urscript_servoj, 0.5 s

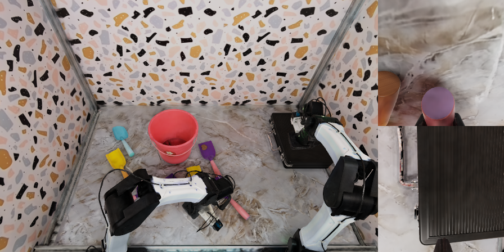R joints -10 103 82 -50 6 -14, 397 -401 135, 33 -17 -93, 0 -98 18, 0. L joints -64 109 70 -55 -13 72, 176 38 33, 19 16 -97, -70 71 -2, 20. Camera -132 58 876, 65 0 -76, 0 -100 0
servoj([-0.1803, 1.7897, 1.4365, -0.8766, 0.1091, -0.2503]) # right
rq_move(255) # right
servoj([-1.1140, 1.9000, 1.2147, -0.9645, -0.2340, 1.2505]) # left
rq_move(200) # left

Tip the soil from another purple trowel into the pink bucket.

servoj([-1.1164, 1.9408, 1.1930, -0.9287, -0.2318, 1.2672]) # left
rq_move(144) # left
